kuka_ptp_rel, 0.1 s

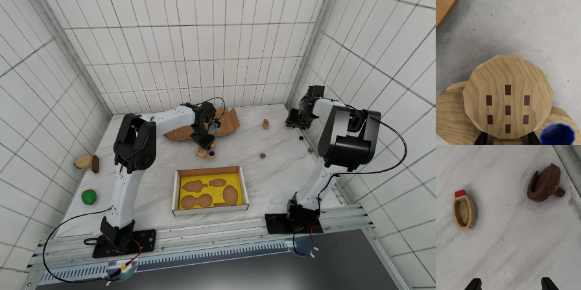R joints -15 100 74 -31 -11 9, 427 -436 119, 58 -2 -82, -37 -90 -24, 46. L joints -39 128 108 -57 2 8, 374 -3 53, 14 -16 -98, -73 -68 1, 27. Camera -164 -1 675, 66 -7 -75, -11 -99 0

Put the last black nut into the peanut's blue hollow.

R: PTP_REL {A1 -0.80, A2 0.40, A3 -0.55, A4 0.87, A5 1.46, A6 -0.91}
R: GRIP(46.7)
L: PTP_REL {A1 -0.05, A2 -0.15, A3 -0.19, A4 0.16, A5 0.02, A6 -0.02}
L: GRIP(17.1)
